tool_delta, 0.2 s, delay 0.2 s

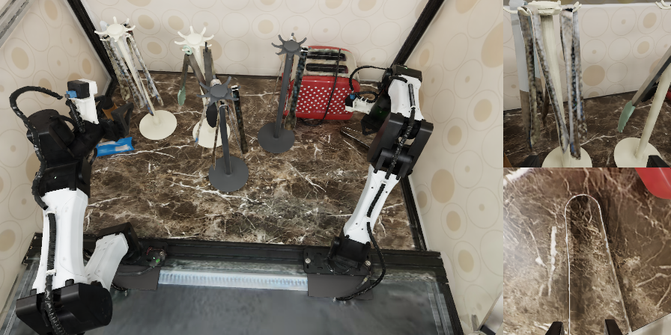R 422 780 583, -1 100 4, 63 -3 78, 28. L -332 540 472, 29 14 95, 96 -1 -29, 73. Camera 862, 2 88 48, 100 -2 0

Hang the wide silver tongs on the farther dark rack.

R500496503502499500501 L500500500500500500499
